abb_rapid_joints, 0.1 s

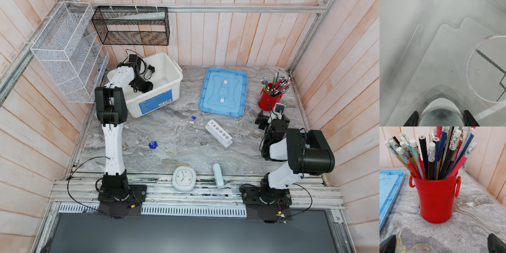R joints -4 88 11 65 13 2, 355 -366 100, 94 -28 -21, -29 -96 2, 92. L joints -1 138 120 -54 10 25, 541 263 39, 30 -18 -94, -47 -88 2, 44. Camera -193 0 880, 52 3 -86, 2 -100 -1
T_ROB_R: MoveAbsJ [-3.9,87.9,11.2,64.6,12.7,1.6], vmax, fine, tool0;
T_ROB_R: g_MoveTo 92.2;
T_ROB_L: MoveAbsJ [-1.4,137.9,119.8,-53.6,10.4,24.6], vmax, fine, tool0;
T_ROB_L: g_MoveTo 43.7;

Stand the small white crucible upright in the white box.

T_ROB_L: MoveAbsJ [-1.4,138.0,119.0,-51.3,10.0,25.3], vmax, fine, tool0;
T_ROB_L: g_MoveTo 39.3;
